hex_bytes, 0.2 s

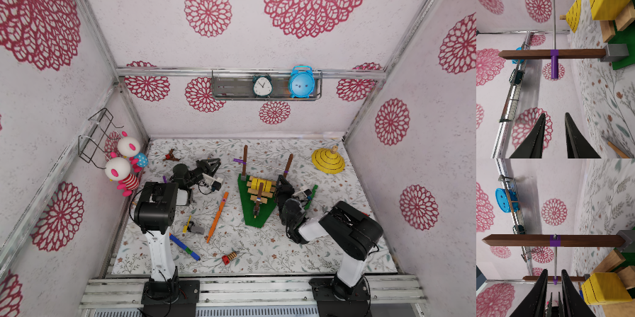R 194 761 488, -4 0 100, 0 100 0, 21. L -79 760 573, 77 0 64, -1 100 2, 29. Camera 909, 1 79 62, 100 -2 0

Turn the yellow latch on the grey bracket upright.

76E7E07FC81769F615AE0800800800800800800ABF
